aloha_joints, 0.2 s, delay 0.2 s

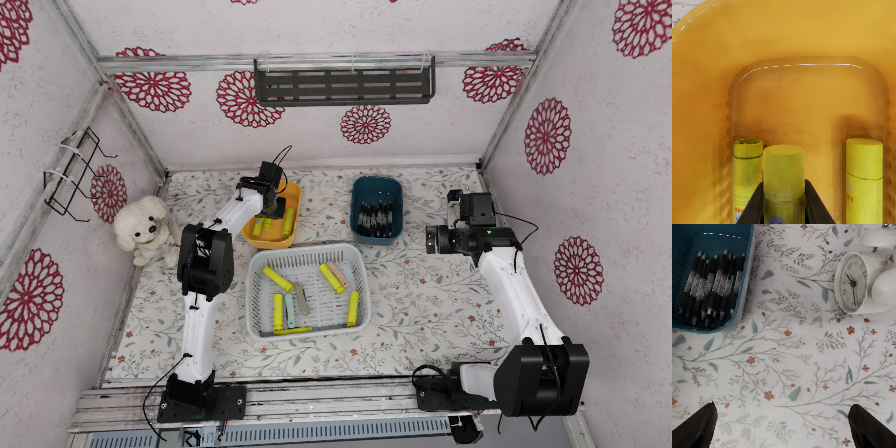R joints 0 75 64 -44 -1 -1, 339 -306 194, 56 0 -83, 1 -100 1, 91. L joints -17 137 116 -44 -11 -5, 544 178 48, 43 8 -90, -13 -98 -14, 24. Camera -113 1 951, 55 -3 -83, -4 -100 1
[-0.295, 2.388, 2.019, -0.761, -0.197, -0.091, 0.26, -0.004, 1.317, 1.118, -0.770, -0.024, -0.020, 0.99]

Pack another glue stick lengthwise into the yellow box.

[-0.286, 2.429, 1.959, -0.649, -0.191, -0.084, 0.14, -0.004, 1.317, 1.118, -0.770, -0.024, -0.020, 1.00]
